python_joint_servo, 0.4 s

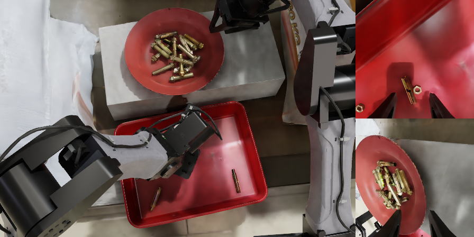R joints 5 137 123 -71 -30 -5, 473 -133 172, 1 51 -86, 19 -85 -49, 38. L joints -54 116 53 -11 -7 -25, 233 -19 33, 26 -14 -96, -48 -88 -1, 45. Camera 1 -13 907, 34 -1 -94, -7 -100 -1
right.servo_j([0.089, 2.396, 2.138, -1.239, -0.520, -0.095])
right.gripper.move(0.038)
left.servo_j([-0.946, 2.021, 0.923, -0.194, -0.123, -0.433])
left.gripper.move(0.045)

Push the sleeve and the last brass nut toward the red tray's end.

right.gripper.move(0.039)
left.servo_j([-0.937, 2.041, 0.921, -0.174, -0.107, -0.400])
left.gripper.move(0.040)
